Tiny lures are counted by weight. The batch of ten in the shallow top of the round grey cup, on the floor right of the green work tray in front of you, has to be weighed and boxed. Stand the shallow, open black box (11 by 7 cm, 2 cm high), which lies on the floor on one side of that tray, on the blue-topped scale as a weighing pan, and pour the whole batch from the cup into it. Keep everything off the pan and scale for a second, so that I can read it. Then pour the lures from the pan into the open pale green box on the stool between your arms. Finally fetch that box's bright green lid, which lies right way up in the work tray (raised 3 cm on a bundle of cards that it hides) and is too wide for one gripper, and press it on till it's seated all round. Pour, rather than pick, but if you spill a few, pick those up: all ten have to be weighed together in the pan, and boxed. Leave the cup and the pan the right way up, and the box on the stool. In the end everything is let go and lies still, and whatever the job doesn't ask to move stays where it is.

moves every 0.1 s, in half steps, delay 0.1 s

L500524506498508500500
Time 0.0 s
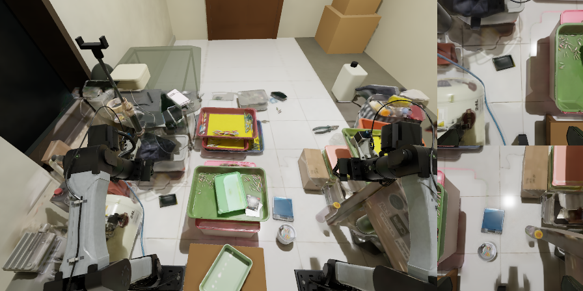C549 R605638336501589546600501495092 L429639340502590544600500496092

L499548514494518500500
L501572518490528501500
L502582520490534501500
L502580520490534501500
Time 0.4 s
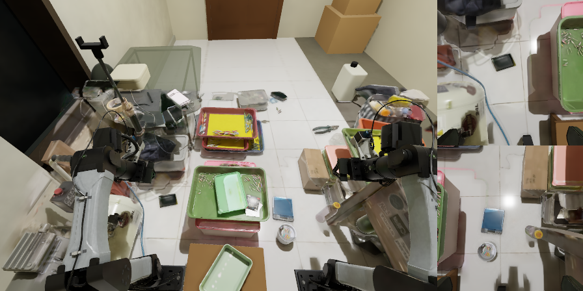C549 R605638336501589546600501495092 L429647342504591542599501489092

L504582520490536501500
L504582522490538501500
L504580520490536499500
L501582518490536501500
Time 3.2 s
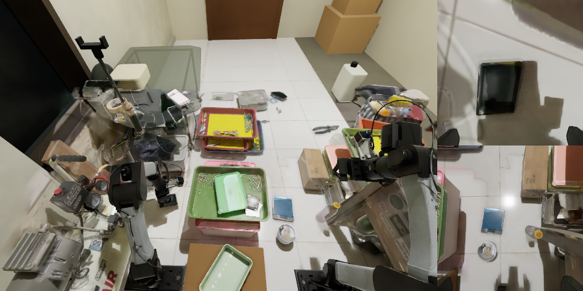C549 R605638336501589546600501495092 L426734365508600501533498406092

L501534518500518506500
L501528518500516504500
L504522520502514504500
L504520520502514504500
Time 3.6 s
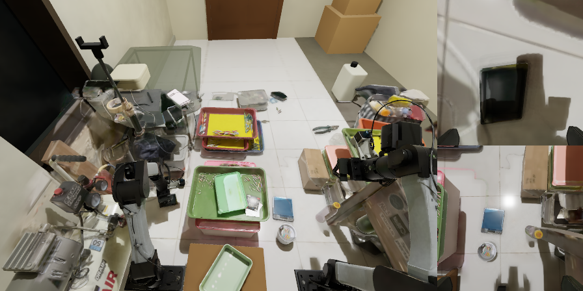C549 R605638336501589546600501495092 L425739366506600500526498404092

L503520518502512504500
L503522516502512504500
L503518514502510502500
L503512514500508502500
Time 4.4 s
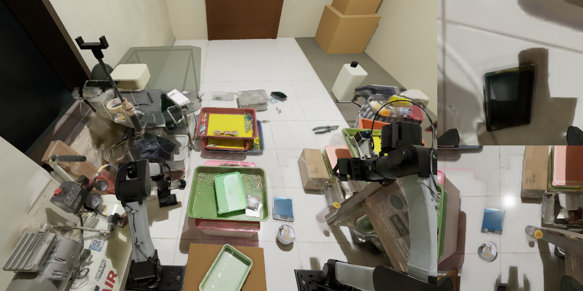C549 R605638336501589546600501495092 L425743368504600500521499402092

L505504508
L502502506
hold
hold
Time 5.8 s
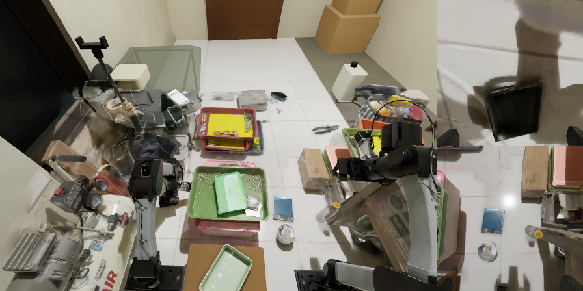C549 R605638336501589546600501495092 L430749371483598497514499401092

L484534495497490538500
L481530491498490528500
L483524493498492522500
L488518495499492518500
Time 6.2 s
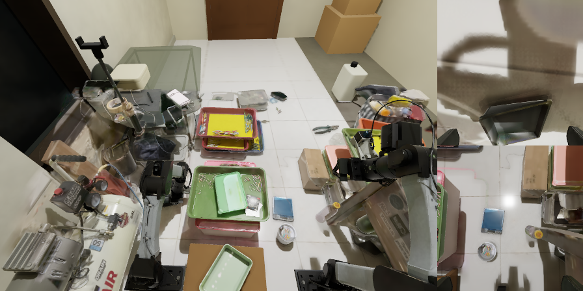C549 R605638336501589546600501495092 L430756371466594494515499401092

L492512497499494514500
L492512495499494510500
L491512493499494508500
L491514493498494506500
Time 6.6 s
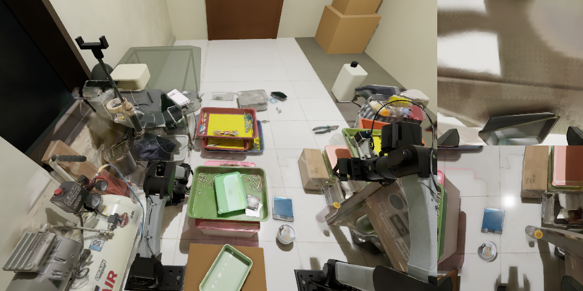C549 R605638336501589546600501495092 L430759371461592494516500401092

L493514492498496504500
L496510494
L496504494
L496500496
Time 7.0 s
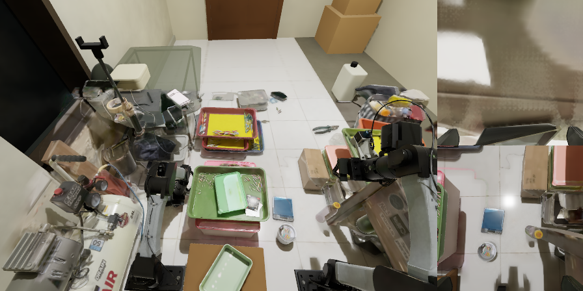C549 R605638336501589546600501495092 L430761370460591492516499401092

L496498496
L496498496500496504495
L496498496500496504495
L496498498502496502492
L498500496500498502492
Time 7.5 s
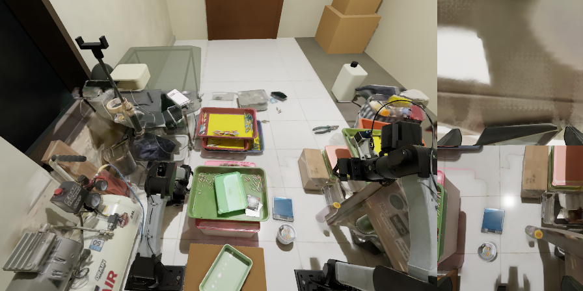C549 R605638336501589546600501495092 L429761370460591493517500401087

L498500496500498502492
L498500496500498500492
L500500496500500500492
L500500496498500500492
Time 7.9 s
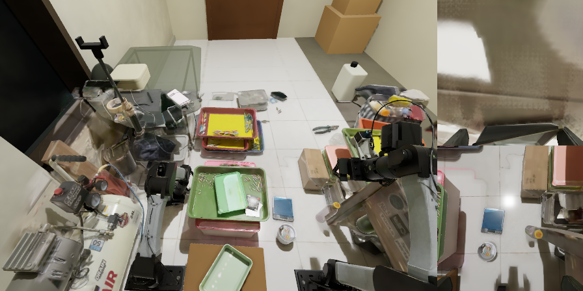C549 R605638336501589546600501495092 L429761370459591493518500402075

L500500494498500500492
L500500498500500500492
L500500496500500500492
L500500496498500500495
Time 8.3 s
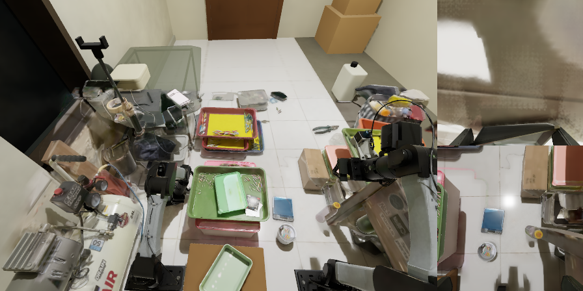C549 R605638336501589546600501495092 L429761370459591493518500402068

L500500494498500500495
L500500498500500500506
hold
L500500496
L500500496
hold
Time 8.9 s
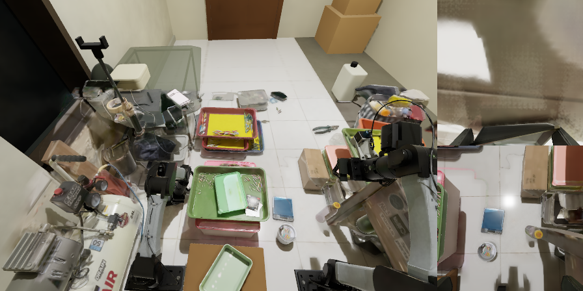C549 R605638336501589546600501495092 L429761370459591493518500402068

hold
hold
R490504495500496500500 L502474498
R477510490500492500500 L502446498
R467514483500488500500 L502418500
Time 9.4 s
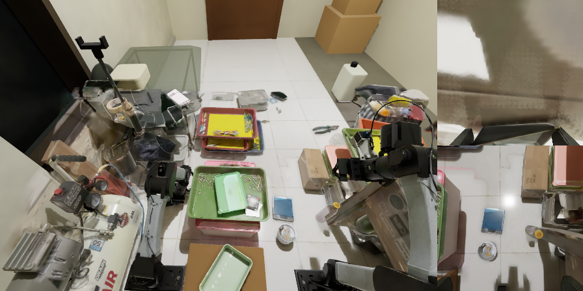C549 R605638336501589545600501496092 L429760368458590491518498402068

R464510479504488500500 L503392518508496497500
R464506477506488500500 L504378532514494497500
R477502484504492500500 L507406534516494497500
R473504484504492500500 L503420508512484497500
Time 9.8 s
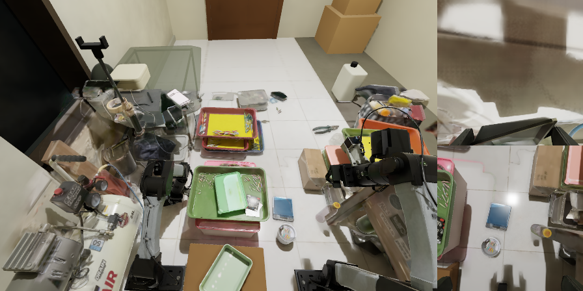C549 R599641333498589545600501503092 L429748366458590488519496402066

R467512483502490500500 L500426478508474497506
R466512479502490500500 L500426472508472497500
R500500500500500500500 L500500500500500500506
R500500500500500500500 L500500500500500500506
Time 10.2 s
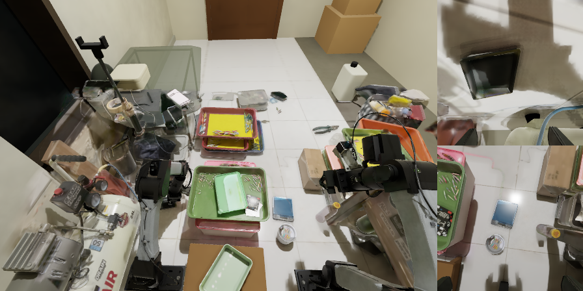C549 R594643330494589544600502510092 L428740361457589483528495404060

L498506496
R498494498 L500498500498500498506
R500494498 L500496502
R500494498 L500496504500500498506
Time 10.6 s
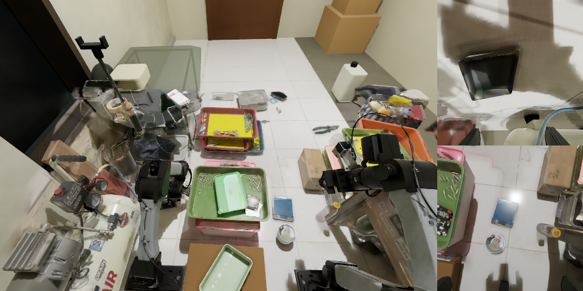C549 R594644331494590543600502510092 L428741360457589483528495404056

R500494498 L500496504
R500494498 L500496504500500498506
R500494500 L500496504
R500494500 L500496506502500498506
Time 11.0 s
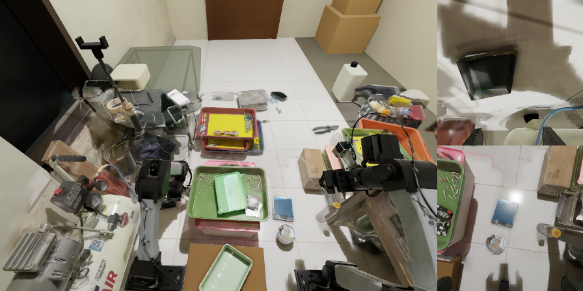C549 R594644331494590543600502510092 L428741360457589483528495404051

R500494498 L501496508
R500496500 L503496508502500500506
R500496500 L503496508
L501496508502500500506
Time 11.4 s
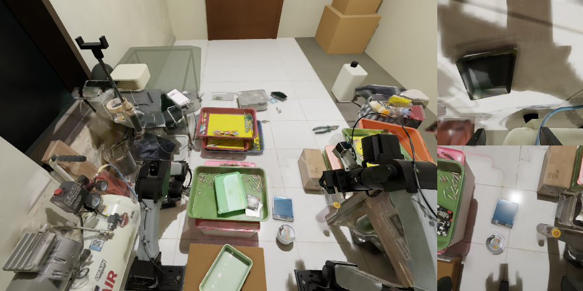C549 R594643331494590544600502510092 L428741360457589482528494404047

L501496508
L501498508502500500506
L500498506
L500498504502500500506
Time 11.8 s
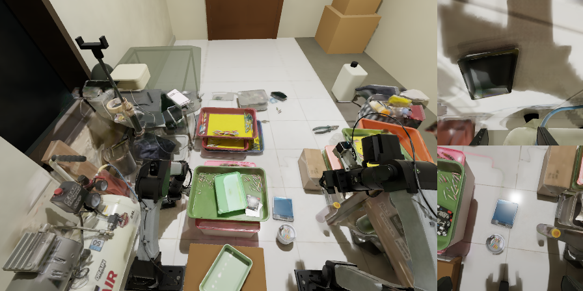C549 R594643331494590544600502510092 L428740360457589483528495404042

hold
L500500500500500500506
hold
L500500500500500500506
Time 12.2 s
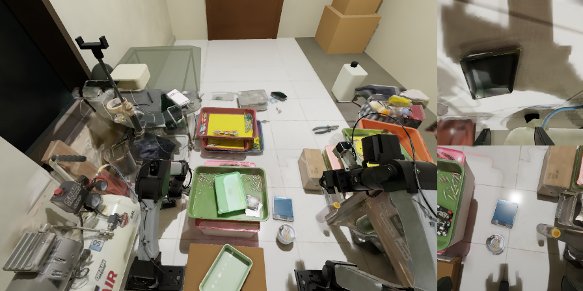C549 R594643331494590544600502510092 L428740361457589483528495404038

hold
L500500500500500500506
hold
L500500500500500500506
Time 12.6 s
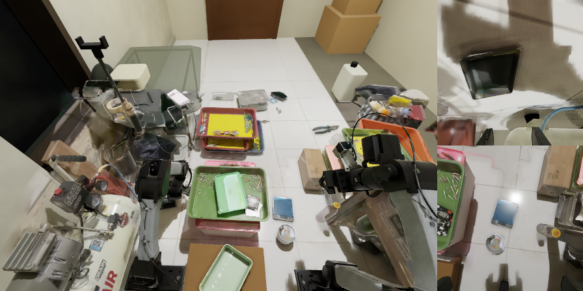C549 R594643331494590544600502510092 L428740361457589483528495404033

hold
L500500500500500500506
hold
L500500500500500500506
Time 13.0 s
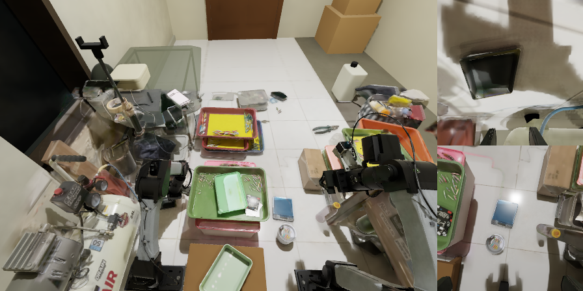C549 R594643331494590544600502510092 L428740361457589483528495404029

hold
L500500500500500500506
hold
L500500500500500500506
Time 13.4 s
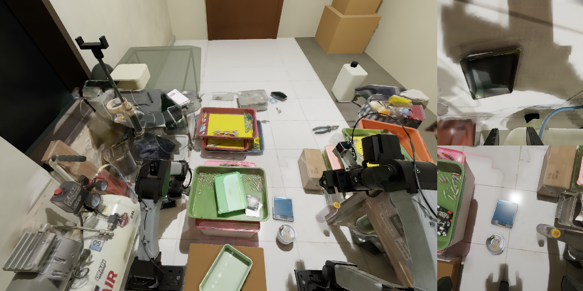C549 R594643331494590544600502510092 L428740361457589483528495404024

hold
L500500500500500500506
hold
L500500500500500500506
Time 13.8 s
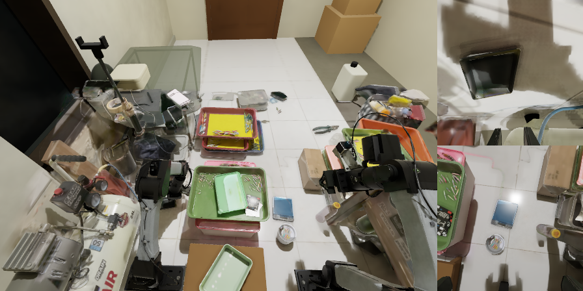C549 R594643331494590544600502510092 L428740361457589483528495404020

hold
L500500500500500500506
hold
L500500500500500500506
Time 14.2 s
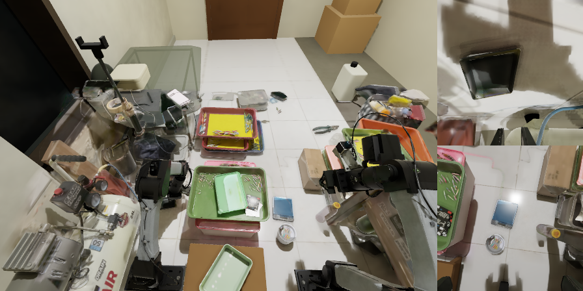C549 R594643331494590544600502510092 L428740361457589483528495404015

hold
L500500500500500500506
hold
L500500500500500500506
